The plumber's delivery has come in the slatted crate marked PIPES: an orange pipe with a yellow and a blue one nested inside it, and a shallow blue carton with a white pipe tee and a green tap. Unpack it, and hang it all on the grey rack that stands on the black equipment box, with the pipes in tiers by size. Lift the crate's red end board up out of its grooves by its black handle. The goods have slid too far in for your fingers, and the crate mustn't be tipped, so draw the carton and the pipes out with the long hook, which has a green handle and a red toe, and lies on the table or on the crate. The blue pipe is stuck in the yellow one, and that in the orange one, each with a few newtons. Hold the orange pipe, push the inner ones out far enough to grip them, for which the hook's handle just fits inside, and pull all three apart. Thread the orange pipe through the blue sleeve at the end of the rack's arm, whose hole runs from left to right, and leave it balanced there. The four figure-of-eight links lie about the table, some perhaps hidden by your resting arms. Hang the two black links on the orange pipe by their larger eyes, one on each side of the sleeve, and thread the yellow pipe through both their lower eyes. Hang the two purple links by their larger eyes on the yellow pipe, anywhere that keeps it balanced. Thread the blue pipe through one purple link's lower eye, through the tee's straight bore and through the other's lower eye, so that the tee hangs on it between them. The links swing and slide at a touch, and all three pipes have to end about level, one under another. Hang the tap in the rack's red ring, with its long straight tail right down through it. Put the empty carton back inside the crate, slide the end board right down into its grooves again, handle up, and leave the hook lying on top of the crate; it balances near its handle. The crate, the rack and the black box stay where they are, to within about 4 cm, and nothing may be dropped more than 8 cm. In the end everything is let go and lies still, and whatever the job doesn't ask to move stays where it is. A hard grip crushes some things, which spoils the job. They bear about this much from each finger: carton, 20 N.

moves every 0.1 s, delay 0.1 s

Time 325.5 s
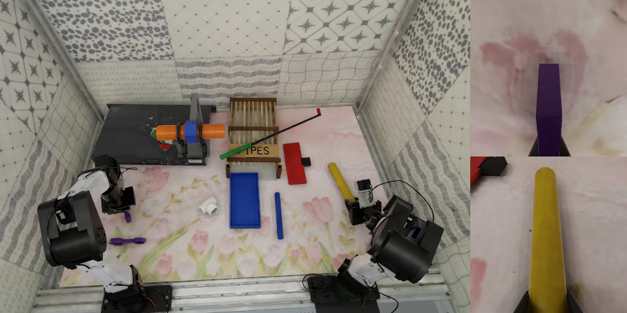C555 R595728358479561576597501526030 L402728354495600502596504529009

R498461499500499500490 L500458504502500500492
R485449511511489491490 L502446523520502503492
R469445519520480483490 L505438536535504506492
R448449524525471478490 L511436543549506508492
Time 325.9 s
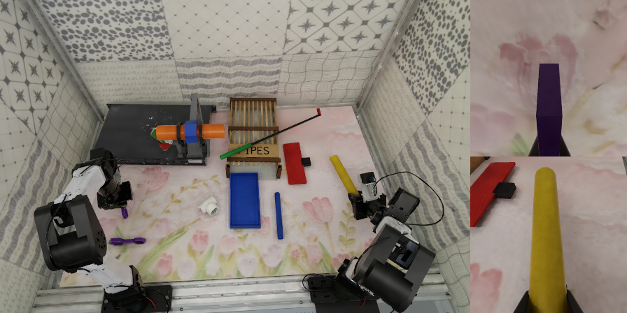C555 R593715360479557579595493530030 L401718356494599509596504529009

R438451525528467475490 L517439548557508509492
R434455524530465474490 L521442546561509508492
R434457523531465473490 L521436549564510508492
R435457522532465473490 L521424549568511508492
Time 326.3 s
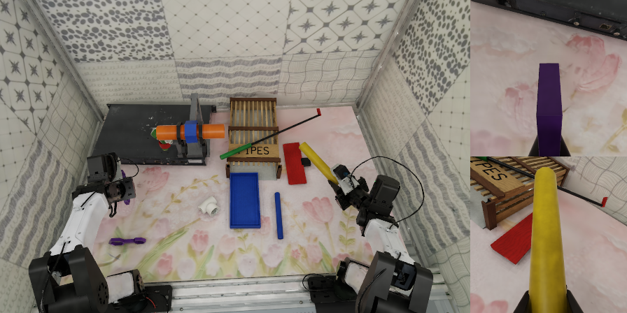C555 R570701367457541581570459558030 L407704365486580559598501521009

R435456523532465473490 L522412548572511508492
R437453525533464473490 L523409540573512507492
R437450526535464473490 L524407531574512507492
R437451526534465475490 L522436525558511505492
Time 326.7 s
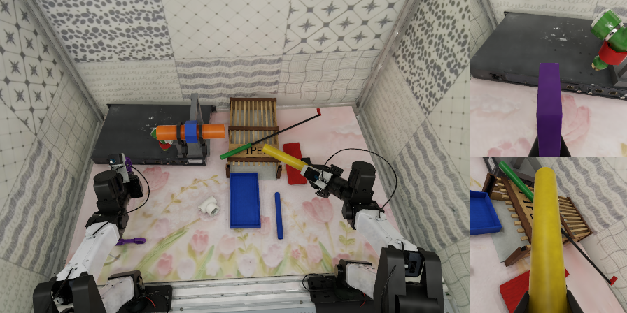C555 R548692373435533569532429563030 L412693374488539591599500513009

R437453525533466476490 L522466521543510504492
R442460521526474482490 L518474513532508503491
R446469516519481487490 L512467506525506503491
R457484507510489493490 L506448504525503502491
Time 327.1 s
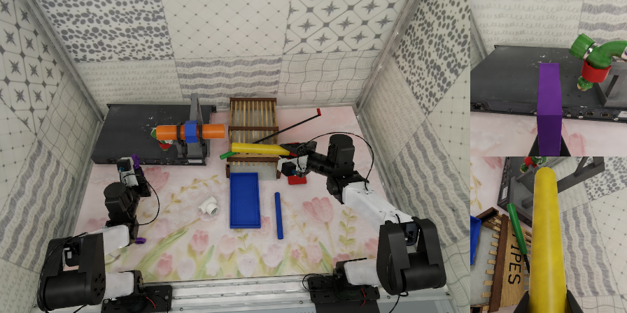C555 R530680379422528556502411547030 L416698378494523597600500507010

R467494505505495496490 L505449503522503502491
R485499505502501498490 L504462501516502502491
R495498507502503498490 L505470500512502502491
R502494509503504499490 L504476499509502501491
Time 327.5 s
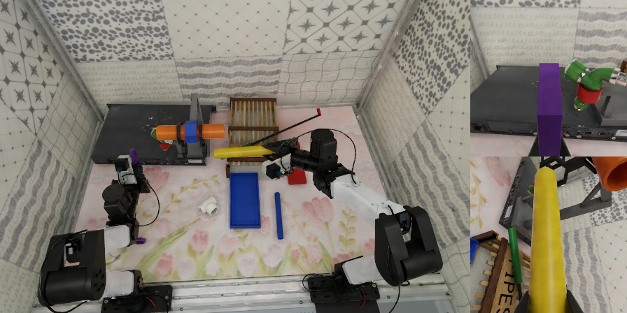C555 R518679378418529549494410542030 L417689379494509599600501505010

R503493508503503500490 L503482499507502501491
R502493507502502500490 L501490500504501500491
R502493507502502500490 L500498500
R502493506502502500490
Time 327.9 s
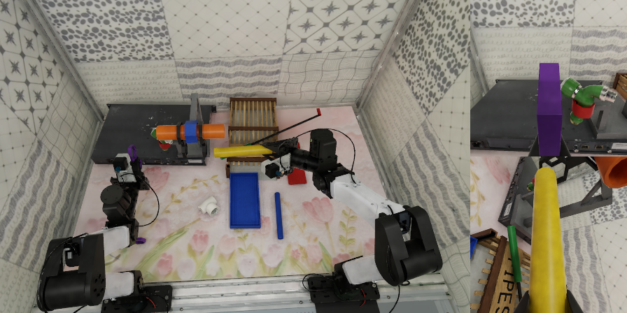C555 R519679379418528550494409542030 L418684379496501600600502504010

R502496504 L499503500
R501499502 L499503500
L500503500
L500503500
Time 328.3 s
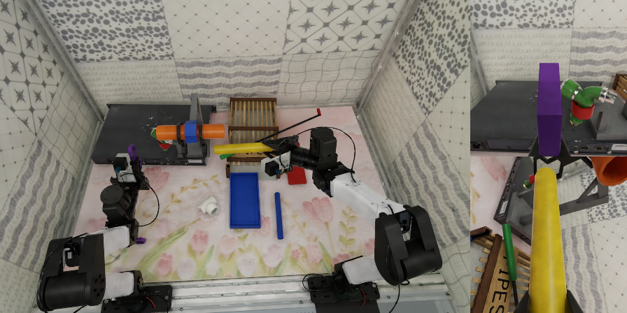C555 R519678380419528551494409541030 L418684379496501600600502504010

L500503501
L499503500
L499503500
L499503500
L500503500
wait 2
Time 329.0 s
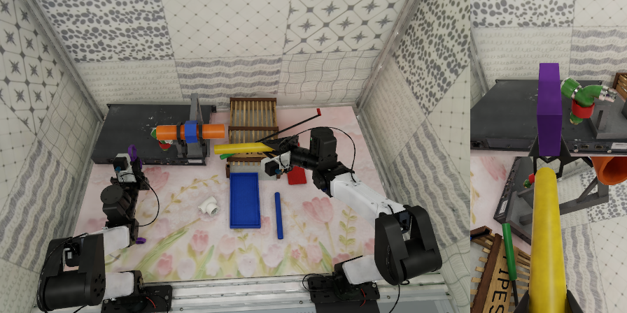C555 R519678380419528552494409541030 L418684379496502600600502504010

hold
R496499501
R492499501
R490499501
R488499500500501501490
R489499500
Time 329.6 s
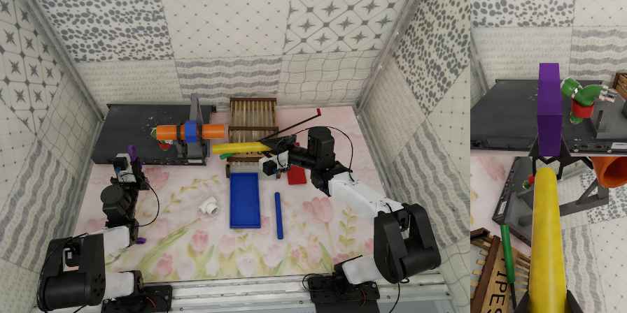C555 R517678380419528551494409540030 L418684379496502600600502504010

R490499500
R491500501
R494500501
R497500501
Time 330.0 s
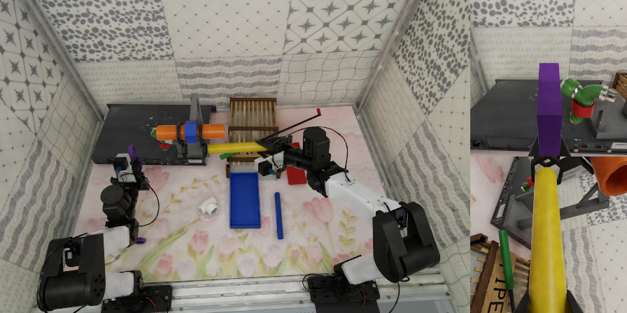C555 R514678380419528552494409540030 L418684379496502600600502504010

hold
hold
hold
R498500499
R498500499
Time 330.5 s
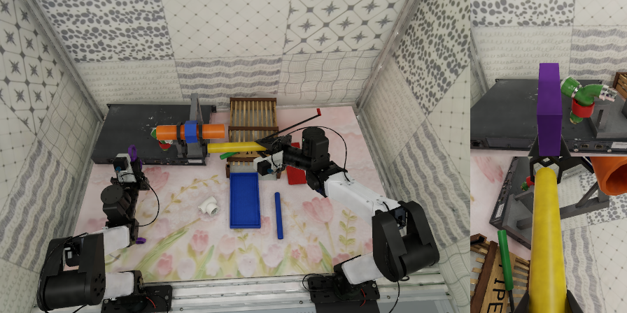C555 R514678381420527553495409540030 L418685379496502600600502504010

hold
hold
hold
hold
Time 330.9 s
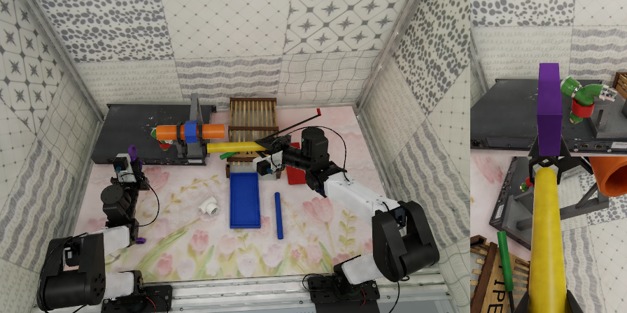C555 R513677380419527553495409540030 L418685379496502600600502504010

R497500500
R494500500
R494500500
R494499501
R494498502
R493498502
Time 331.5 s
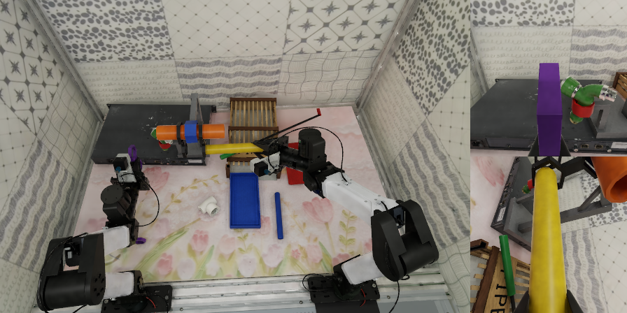C555 R511678380419528552495409541030 L418685379496502600600502504010

R495498501
R498498502
R500498502
R500498502
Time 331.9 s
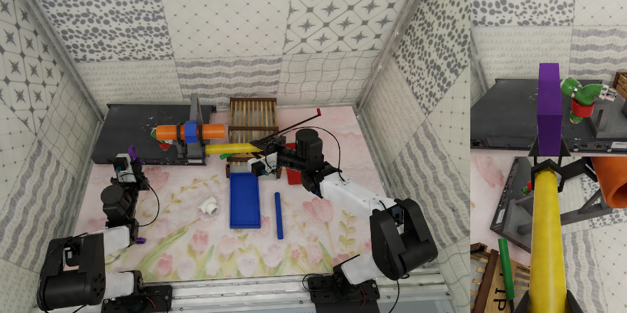C555 R510678380419528552495409541030 L418685379496502600600502504010

R500498501
R500498501
hold
hold
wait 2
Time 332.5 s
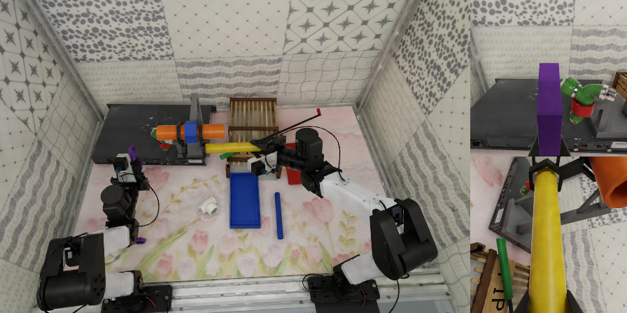C555 R510678380419528552495409540030 L418685379496502600600502504010

hold
R497500501
R495500502500502500490
R490500503
R487500502
R485499503
R486499502
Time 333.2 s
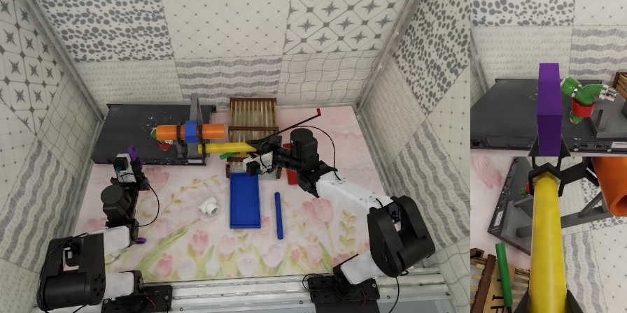C555 R505678380420528553495409541030 L418685379496502600600502504010

R491499502
R493499502
R494499502
R492499501
